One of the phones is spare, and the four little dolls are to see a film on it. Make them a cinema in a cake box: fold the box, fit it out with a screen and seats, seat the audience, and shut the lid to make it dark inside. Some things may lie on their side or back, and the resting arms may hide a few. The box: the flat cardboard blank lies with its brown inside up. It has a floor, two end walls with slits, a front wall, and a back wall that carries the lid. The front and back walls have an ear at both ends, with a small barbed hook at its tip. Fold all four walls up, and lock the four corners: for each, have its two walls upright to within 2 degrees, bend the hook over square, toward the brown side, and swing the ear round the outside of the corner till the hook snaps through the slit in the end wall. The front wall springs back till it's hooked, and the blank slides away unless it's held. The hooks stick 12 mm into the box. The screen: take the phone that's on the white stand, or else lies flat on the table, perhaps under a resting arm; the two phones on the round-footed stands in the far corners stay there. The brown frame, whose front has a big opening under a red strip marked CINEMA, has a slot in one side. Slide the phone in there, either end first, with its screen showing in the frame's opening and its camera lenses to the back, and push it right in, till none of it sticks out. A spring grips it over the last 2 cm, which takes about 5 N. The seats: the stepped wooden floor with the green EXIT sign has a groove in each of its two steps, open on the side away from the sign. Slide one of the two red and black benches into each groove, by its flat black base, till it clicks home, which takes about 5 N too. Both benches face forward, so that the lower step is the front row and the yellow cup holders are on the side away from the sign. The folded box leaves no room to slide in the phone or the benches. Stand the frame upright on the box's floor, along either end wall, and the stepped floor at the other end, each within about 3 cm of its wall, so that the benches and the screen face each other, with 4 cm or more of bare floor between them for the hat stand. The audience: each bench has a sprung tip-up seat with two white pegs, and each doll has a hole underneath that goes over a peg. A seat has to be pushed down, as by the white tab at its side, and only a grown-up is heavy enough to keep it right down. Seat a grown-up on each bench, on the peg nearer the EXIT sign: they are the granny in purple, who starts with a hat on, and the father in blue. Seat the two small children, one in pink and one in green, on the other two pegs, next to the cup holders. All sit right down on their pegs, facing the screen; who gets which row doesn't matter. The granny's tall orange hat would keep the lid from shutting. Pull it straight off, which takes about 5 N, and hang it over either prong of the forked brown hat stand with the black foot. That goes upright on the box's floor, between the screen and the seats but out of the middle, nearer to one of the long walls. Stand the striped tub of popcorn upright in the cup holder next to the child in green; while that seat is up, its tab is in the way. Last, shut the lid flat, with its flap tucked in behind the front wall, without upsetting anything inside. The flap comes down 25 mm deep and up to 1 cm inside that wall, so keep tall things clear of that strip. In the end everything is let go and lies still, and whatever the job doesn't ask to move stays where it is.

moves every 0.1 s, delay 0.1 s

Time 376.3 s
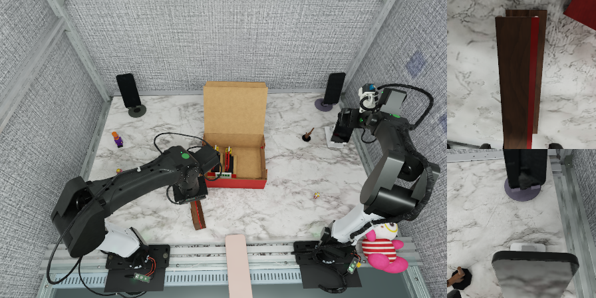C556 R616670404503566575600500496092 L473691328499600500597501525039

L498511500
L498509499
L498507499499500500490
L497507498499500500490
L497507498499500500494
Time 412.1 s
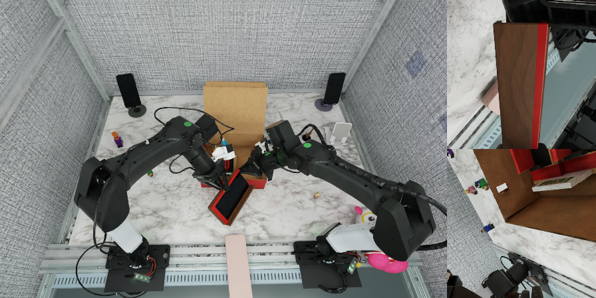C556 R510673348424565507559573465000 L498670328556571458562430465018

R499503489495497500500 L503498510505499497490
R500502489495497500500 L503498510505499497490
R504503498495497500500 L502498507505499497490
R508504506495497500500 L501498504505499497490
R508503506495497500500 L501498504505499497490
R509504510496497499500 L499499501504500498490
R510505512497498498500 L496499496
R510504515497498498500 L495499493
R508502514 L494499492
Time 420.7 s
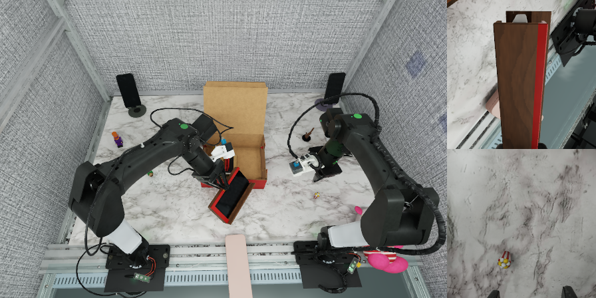C556 R570678347484599495472500596039 L499668329558573464560432458018

L523493497516512513490
L519510498514511517490
L516522501513510520490
L512530503514511521490
L509533505516512520490
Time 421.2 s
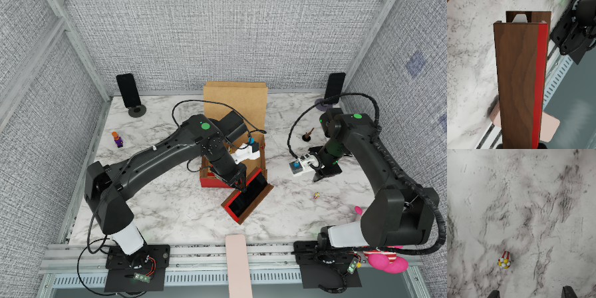C556 R570678347484599495472500596039 L511663325545585473555450433018

L505536506516514520490
L502539507516515520490
L501541509516516520490
L499543510516517520490
L498543510516517521490
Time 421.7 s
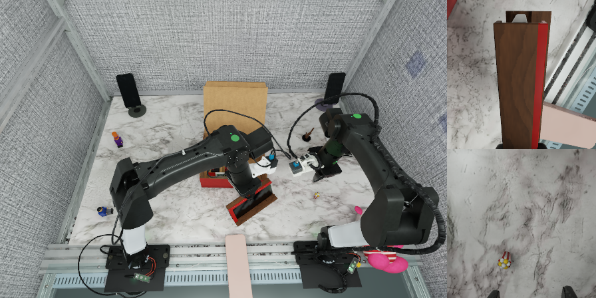C556 R570679347484599495472501596039 L517675324522596484545476414018

L497541510515517521490
L495531510512513517490
L493528510510510515490
L492526510508508513490
L493526509507507513490
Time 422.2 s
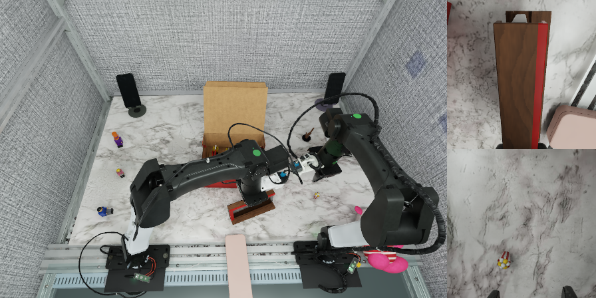C556 R570679347484599495472500596039 L518684324507600494533492406018

L494525508506507512490
L494523507505505510490
L493520507505503508490
L493519507504501506490
L492521506503501507490
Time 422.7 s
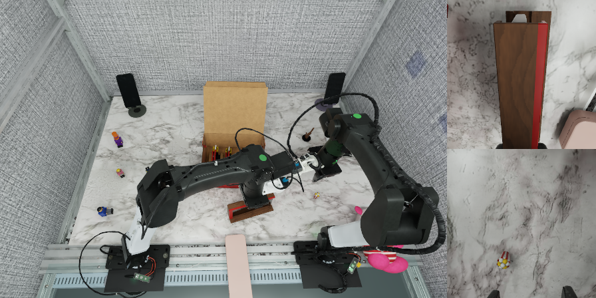C556 R570679347484599495472500596039 L519688325502600497528497404018

L490524505502501508490
L488525504502501508490
L487524504502501508490
L487522504502501509490
L489518504502501508490
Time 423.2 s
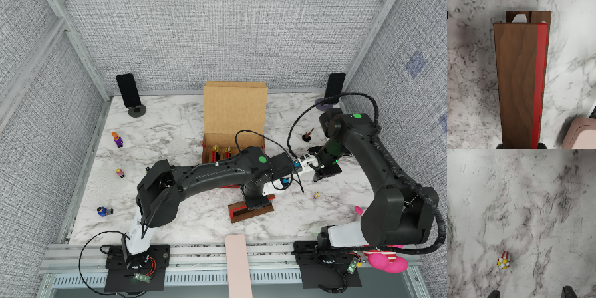C556 R570679347484599495472500596039 L519690325503600498528497404018

L489517504502500508490
L489517504502500508490
L489517504502500508490
L489516503501500507490
L491512502501500506490
L495505501501500503490
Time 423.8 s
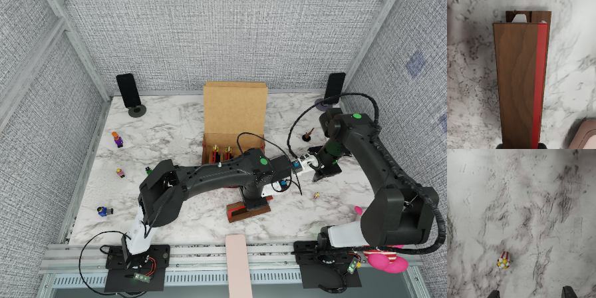C556 R570679347484599495472500596039 L518693326499600499527499404018

L497502501
L497502501
L497502501
L498501501
L498502501
L498502500
L498501500
L498501500
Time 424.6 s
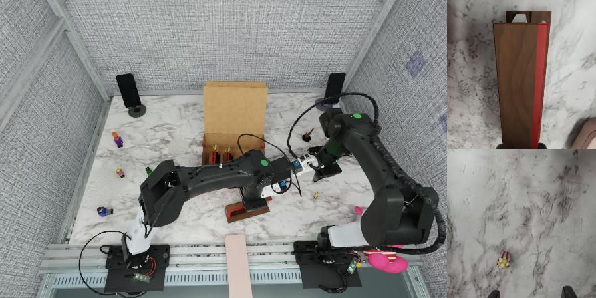C556 R570679347484599495472500596039 L517694326498600500527501404018

L498501500
L498501499
L498501499
L498501499
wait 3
L499501500499500501518
L499501500499500501518
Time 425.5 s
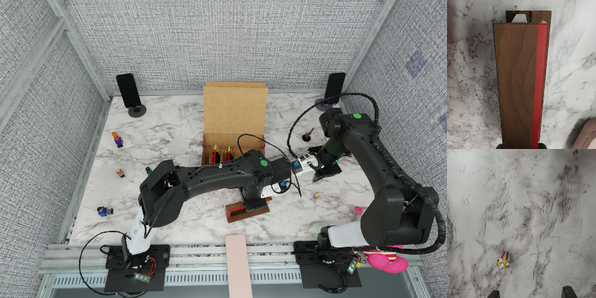C556 R570679347484599495472500596039 L517694326498600500527501404019

L500501500499500501516
L503498499
L505497499
L505496499
L494492497
L483489495
L474482492
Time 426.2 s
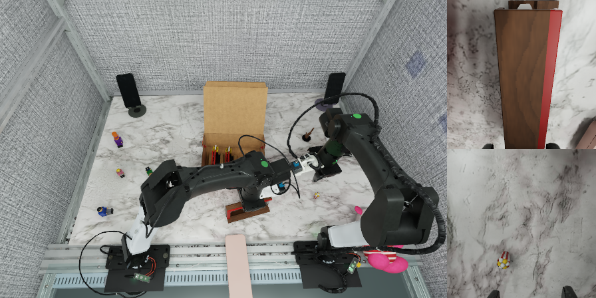C556 R570679347484599495472500596039 L514696325493600500527502404035

L472473491501500496500
L475465492501500494500
L474466491501500495500
L472472494501499498500
L471479497501498499500
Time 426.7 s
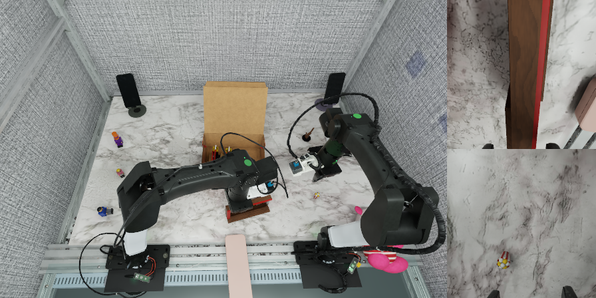C556 R570679347484599495472500596039 L505688323496600501528502404035

L470486504503495500514
L470492510506493501514
L466494517509490501507
L462495523512487501500
L465495523512487500500
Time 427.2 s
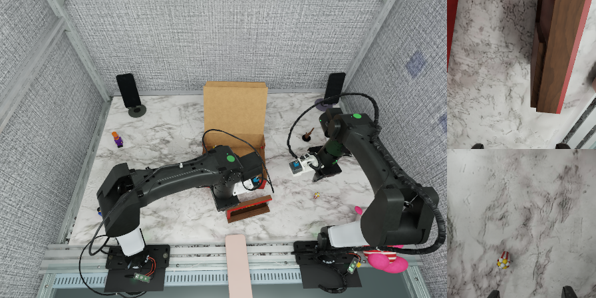C556 R570679347484599495472500596039 L491685326491600504536507407048

R487501494 L468494525514487499500
R473503489 L469495526515487499500
R463504484501501501500 L468496527515486499500
R461504482501504501500 L466496529516486498500
R462503483501506501500 L466495529517486498500
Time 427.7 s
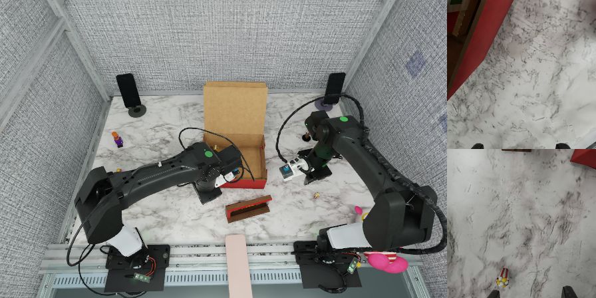C556 R560680343485599494466501594039 L478686334488598515551519416048

R462504485501507502500 L466495529517486498500
R462505485501508502500 L467495530517486497500
R461505485501508502500 L467496530518486497500
R461504486501508502500 L467496530518487497500
R461504486501508502500 L468494531519488497500
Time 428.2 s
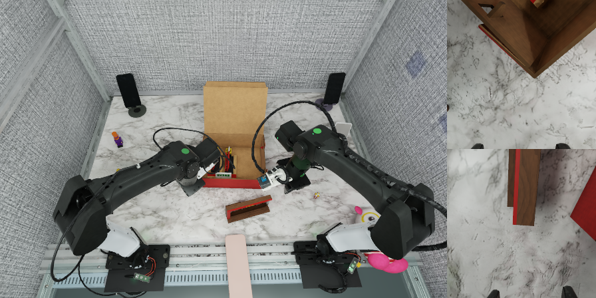C556 R544681337484599494465500594039 L465687342484595526564529429048

R461505487501508501500 L468493532519488497500
R460506488500508501500 L468493532519488497500
R459505490501508501500 L468493532519489497500
R457502492502508502500 L467493533520489497500
R455499493503507503500 L468492533520490497500
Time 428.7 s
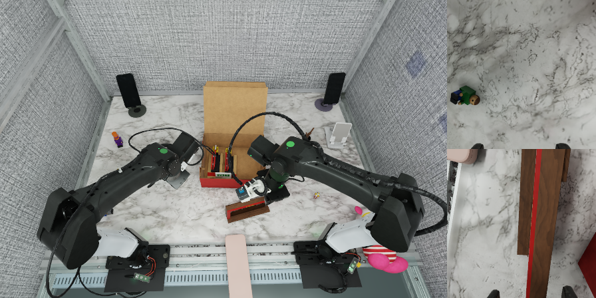C556 R529684328486599492467503594039 L451688351481591537576537447048

R467497499503507504500 L467491535521490496500
R481497504503507504500 L466490536522490496500
R491496507503506503500 L469489535522491496500
R494496507502504503500 L469488536523492496500
R494496507502503503500 L469487538524492496500
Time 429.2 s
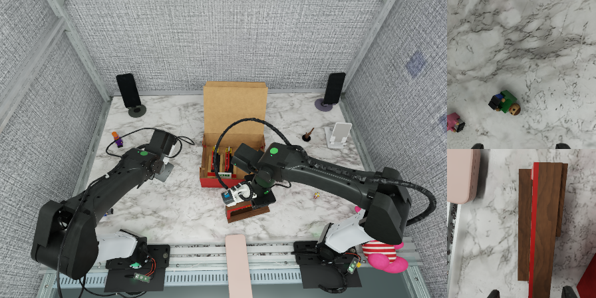C556 R521685326486599493470502595039 L436690360477585547585541466048

R494495507502502503500 L470486537523492495500
R495496505502502503500 L471485538524493495500
R496497504 L470484540525493494500
R499498503 L471485538524494495500
R500499502 L470485539524494494500
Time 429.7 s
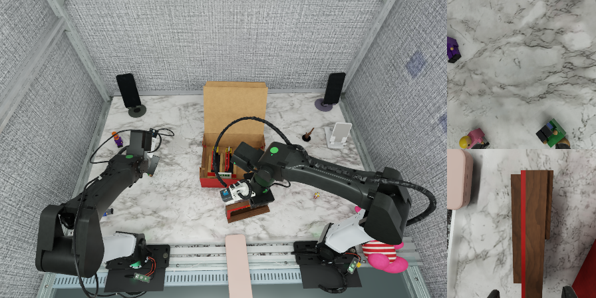C556 R519684327484599495472500596039 L422691369473578557590541487048

L469485539525494494500
L470484538525494495500
L469482538526495495500
L468480540527495495500
L468478539526495495500
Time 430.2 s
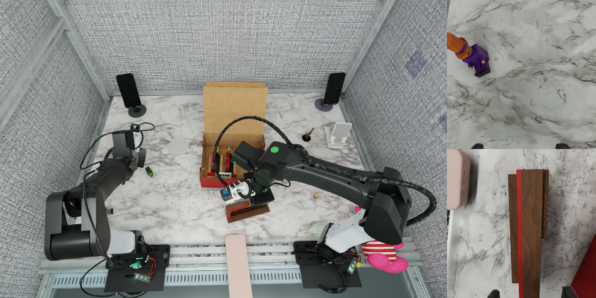C556 R519684328483599495472500596039 L409693378471570565594534505048

L467477539527495495500
L466474539528495494500
L475471534525497496500
L478468533525498498500
L479463535526498499500
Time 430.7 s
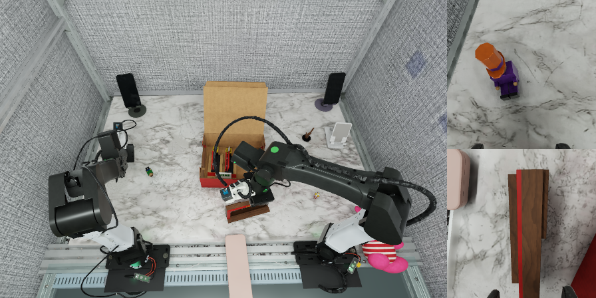C556 R519684328483599495472500596039 L397697386470563572595524519048

L474469535527497498500
L472473533527496497500
L479478529527496497500
L486478526527497498500
L491477523526498499500
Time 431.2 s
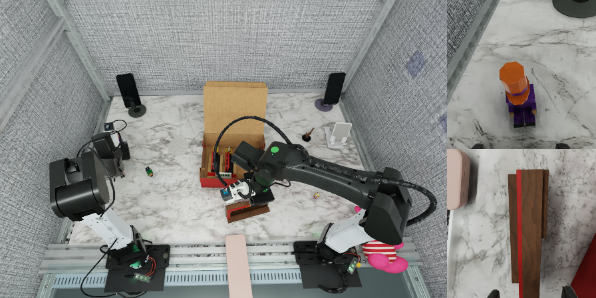C556 R519684328483598496472500596039 L390701392470555578595513528048

L494475517522499501500
L495477512519499501500
L496477511517499502500
L496481509516499502500
L496484508515499501500
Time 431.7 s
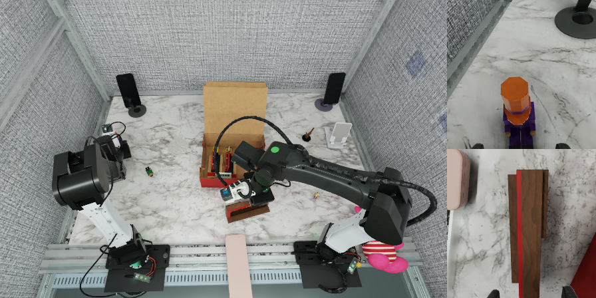C556 R519684328483598496472500596039 L389703396469547583595505532048

L497485507515499501500
L496483508515499502500
L496481507514500502500
L496477508513500503500
L497475507512501503500
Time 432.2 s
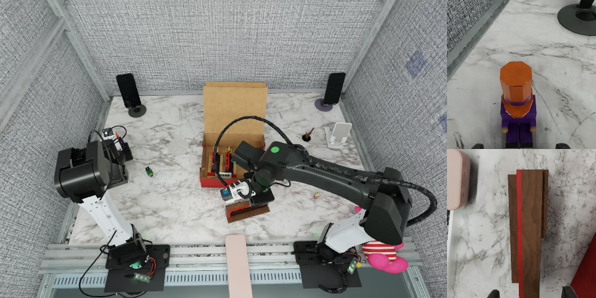C556 R519684328483598496472500596039 L389706396469545584594502534048

L497476507512501503500
L497477506511501503500
L497478506510501503500
L498480505509500503500
L498483505508500503500
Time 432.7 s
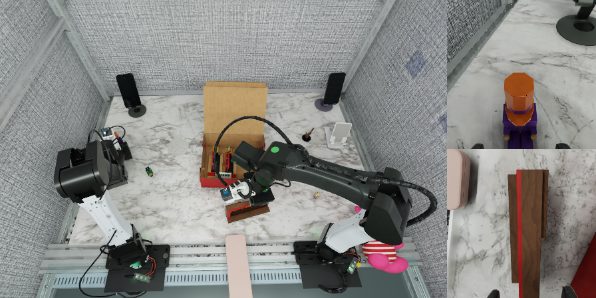C556 R519684328483598496472500596039 L388704396469540586594500534048

L499486504506500503500
L499489503504500502500
L500494502
L500497501
L500498501
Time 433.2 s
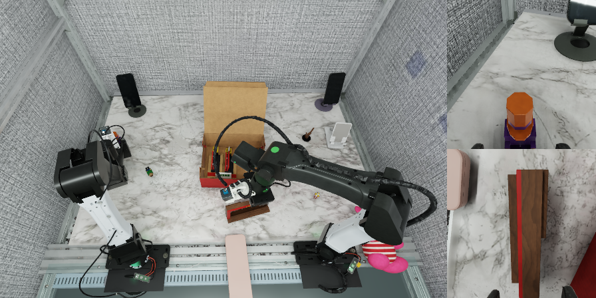C556 R519684328483598496472500596039 L388701397468535588594500534048

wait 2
R499508499
R499514499
R499519499
R500518499
R498516500
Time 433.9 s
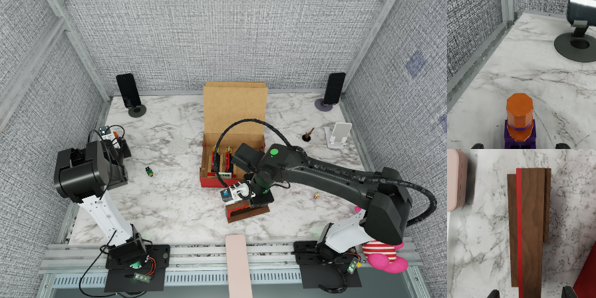C556 R520687327483598496472499596039 L388701397468535588594500534048

R497515500
R498516500
R499517499
R499516499
R499516498
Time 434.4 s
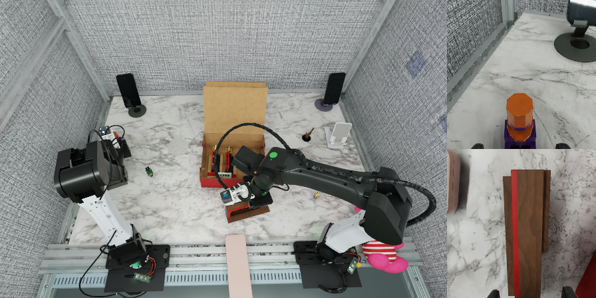C556 R519690328481598497473498596039 L388701397468535588594500534048

R499516498
R500515498498500497500
R501513498498500497500
R501511497498500497490
R501510497498500497490
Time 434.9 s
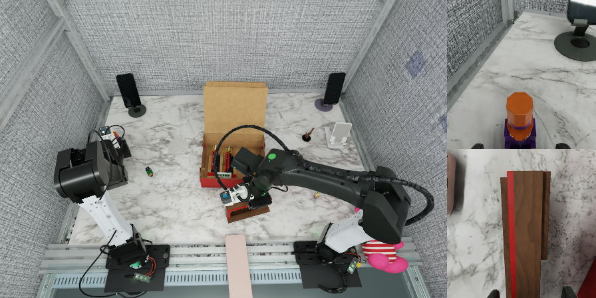C556 R519692328481598497472498596037 L388701397469536588594500534048

R501510497498500497494
R501510497498500497500
R501508497
R501505498
R501502499500501500491
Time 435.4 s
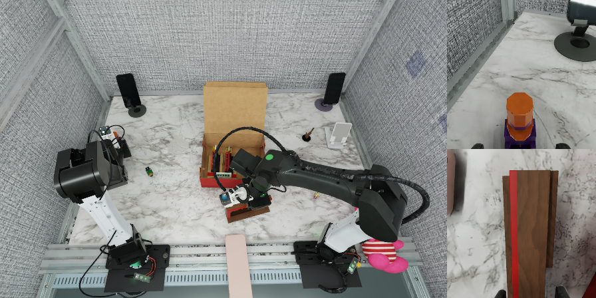C556 R519694328483599495472500596030 L388701397468536588594500534048

R501501500500501500491
R501500500500501500495
hold
hold
hold
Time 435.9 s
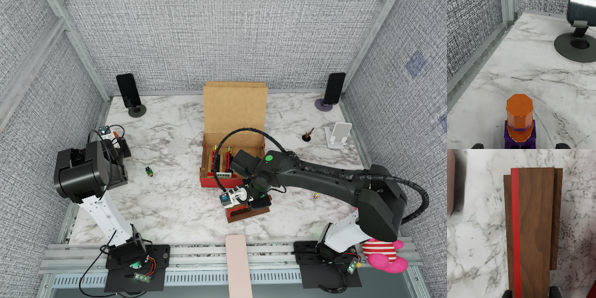C556 R519694327484599495473500596022 L388701398468535588594500534048

R500499500500500500478
R499499500500500500478
R500499500500500500483
R500499500500500500483
R500499500500499500483
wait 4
R500482501500502500490
R500465503500504500490
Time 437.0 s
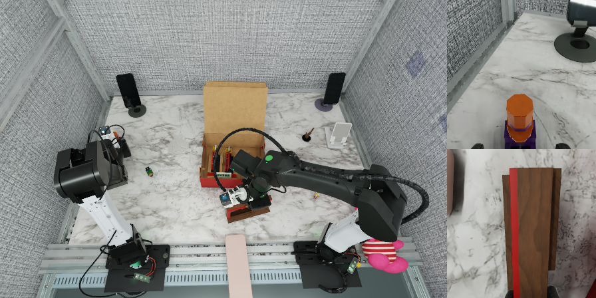C556 R519694328484599495473500596018 L388701398468535588594500534048

R500455508501512501490
R500455512501520502490
R504460512501525501490
R507462513500529500490
R507462513501530500490
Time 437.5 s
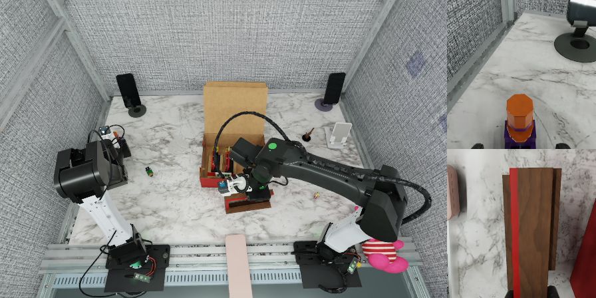C556 R519680330485599498491501600018 L388701398468535588594500534048

R505461515501531501490
R505463516501531502490
R506465517501531502490
R506470518501531501490
R506473519500531501490
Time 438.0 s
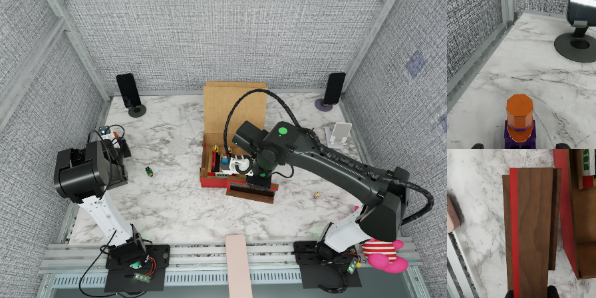C556 R520668335484599504523499597018 L388701398468535588594500534048

R505478523500531501490
R505481525500531501490
R505484528501531502490
R505486530502530502490
R505489532502530502490
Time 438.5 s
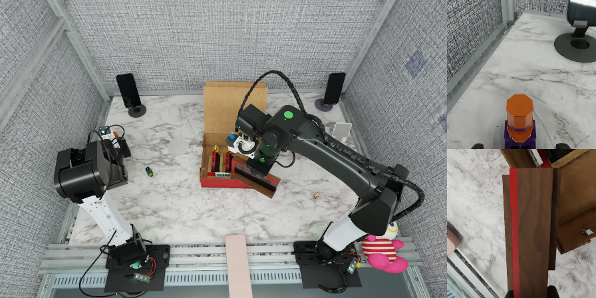C556 R522661343487599509559500581018 L388701398468535588594500534048

R504491535502530502490
R504494537502530503490
R504496537503530503490
R504498537503530503490
R502499537504530503490
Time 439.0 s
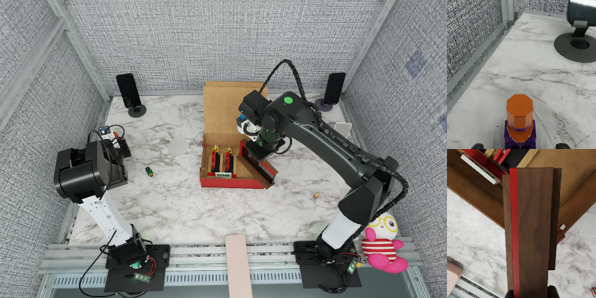C556 R525661353491599512581501559018 L388701398468535588594500534048

R502502537504530503490
R502505537504530503490
R501507535504529503490
R500507533505526503490
R499505529505522502490
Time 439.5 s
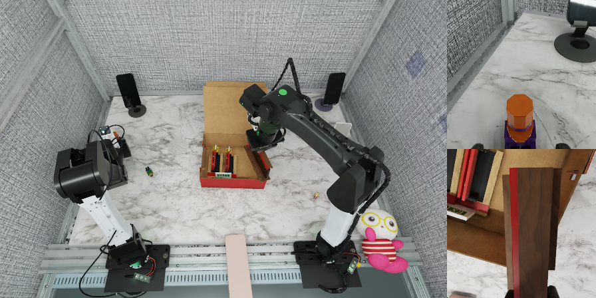C556 R527665363497599512596500528018 L388701398468535588594500534048

R498500523506516503490
R498498521506514503490
R499498520506512503490
R499499521505512502490
R499501521505511501490
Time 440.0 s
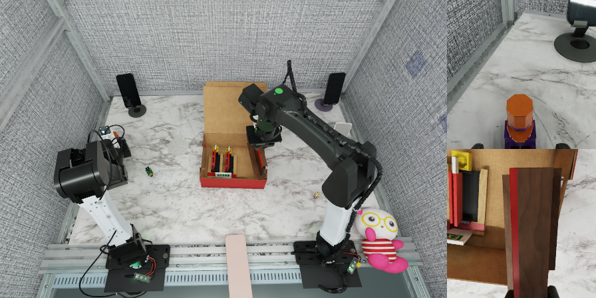C556 R527668367499599512599499511018 L388701398468535588594500534048

R499500521506511501490
R500500519506511501490
R500498519506510502490
R500497517506507502490
R499495516506505502490
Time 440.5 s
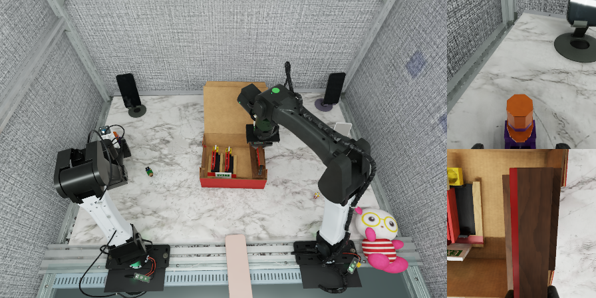C556 R527671370501599512600499501018 L388701398468535588594500534048

R499494514506504502490
R499494513505503501490
R499494513505503501490
R499494513505503501490
R500495510505502501490
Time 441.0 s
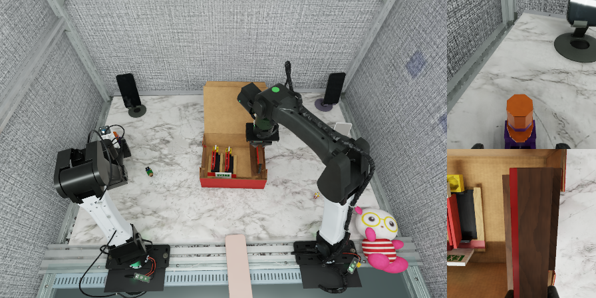C556 R527671371501599513600499499018 L388701398468535588594500534048

R500497507503502501490
R500498504
R500499502
hold
hold
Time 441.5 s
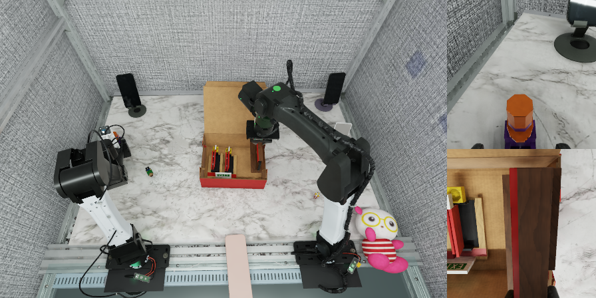C556 R527670373501599516600500497018 L388701398468535588594500534048

hold
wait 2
R497507500
R495515501
R496524501
R498533498
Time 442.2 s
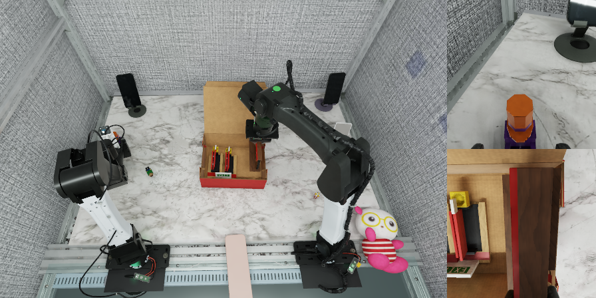C556 R527671374500598518600501497018 L388701398468535588594500534048

R499536498
R498534499
R498530500
R498527500
R498522499
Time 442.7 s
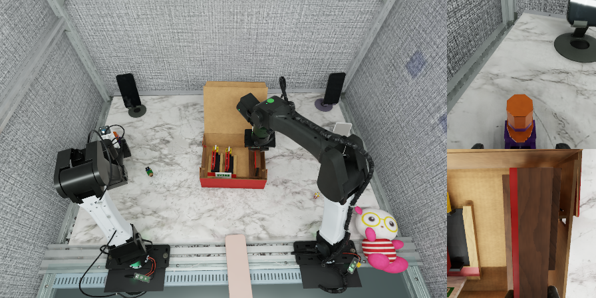C556 R527685374501599515600499497018 L388701398468535588594500534048

R499517499
R500515499
R501514498
R502514497
R502512496
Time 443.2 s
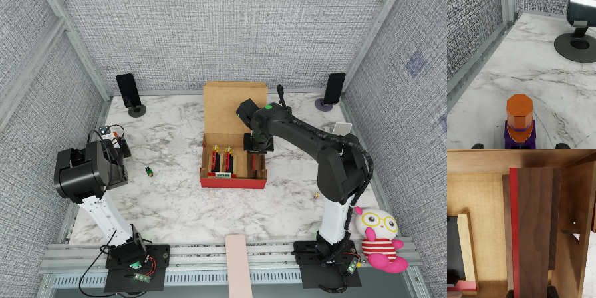C556 R526690375500599517600501497018 L388701398468535588594500534048

R503513496
R503513496
R503512495
R503510495
R503508495
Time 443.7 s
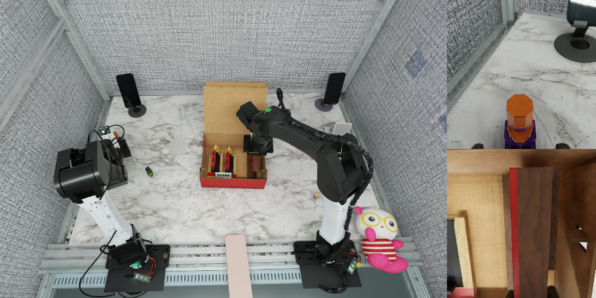C556 R526692375500598518600501497018 L388701398468535588594500534048

R503507495
R504507494
R503506495
R502503497
R501501498
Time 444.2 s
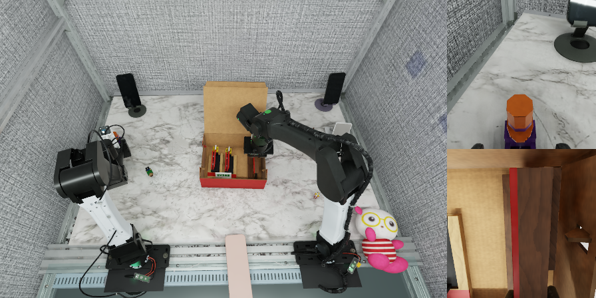C556 R527694374500599517600500497018 L388701398468535588594500534048

R501501498
R501501498
R501501498
R501501498
R501501498
R501501498
R501501498
hold
R501501498
R501501499499499499514
R501501498499499499513
R501501499500500499511
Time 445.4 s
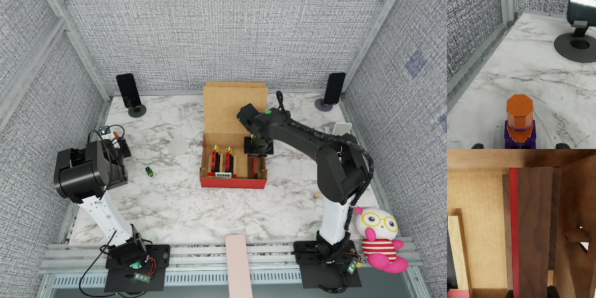C556 R527694374500599517600500497030 L388701398468535588594500534048

hold
hold
hold
R499486500
R499473500
R499461501
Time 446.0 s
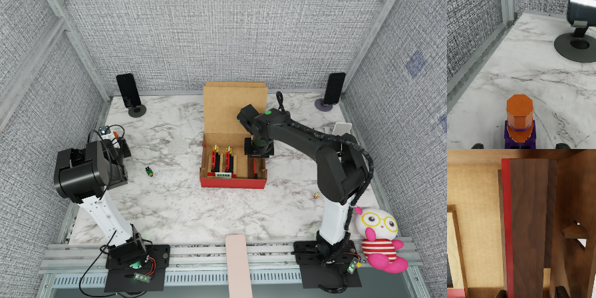C556 R528694373502599515600499497030 L388701398468535588594500534048

R498453503
R500466500
R502479498
R503490497
R501491499
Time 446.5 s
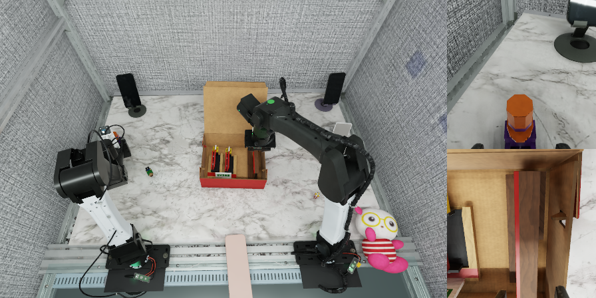C556 R528683373502599515600498497030 L388701398468535588594500534048

R498491501
R498491502
R498491503
R498492503
R498494502
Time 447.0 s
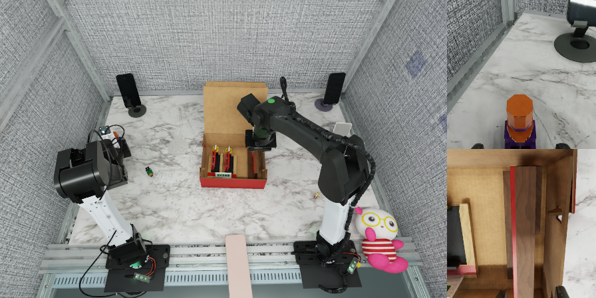C556 R528682373502599516600499497030 L388701398468535588594500534048

R499497501
hold
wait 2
R513501508498505501500
R526501516497511502500
R530501518497513502500
